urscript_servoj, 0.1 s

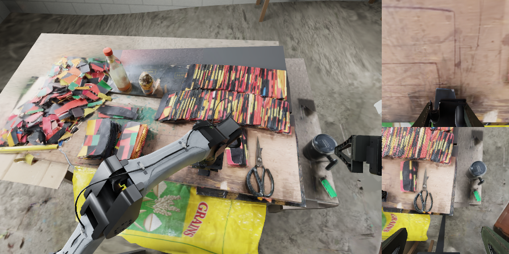R joints -12 78 98 -83 -7 -11, 280 -350 314, 47 2 -88, 1 -100 -2, 92. L joints -48 137 117 -66 -4 -41, 331 -36 36, 9 0 -100, -11 -99 -1, 37. Camera 100 0 700, 49 3 -87, 6 -100 0
servoj([-0.2151, 1.3527, 1.7186, -1.4563, -0.1222, -0.1868]) # right
rq_move(0) # right
servoj([-0.8334, 2.3929, 2.0380, -1.1544, -0.0625, -0.7173]) # left
rq_move(153) # left

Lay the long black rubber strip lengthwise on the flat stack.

servoj([-0.8489, 2.3575, 2.0013, -1.1473, -0.0794, -0.7947]) # left
rq_move(165) # left
